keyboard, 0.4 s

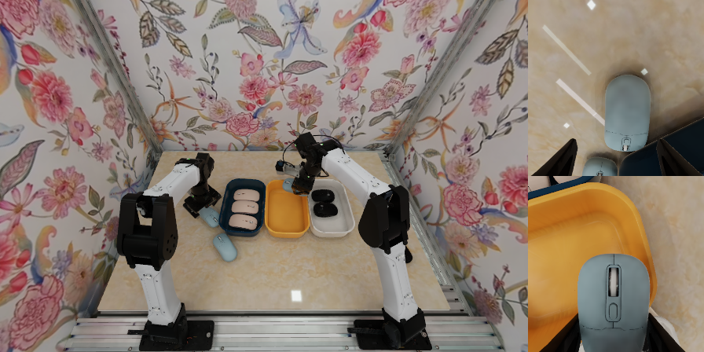R 137 683 517, -18 96 20, 35 -13 93, 56. L -221 723 435, -9 100 3, 66 3 75, 74. Camera 793, 0 77 64, 100 0 0

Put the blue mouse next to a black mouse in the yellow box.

R> a15 f15 w14 i1 q8 j1 x41
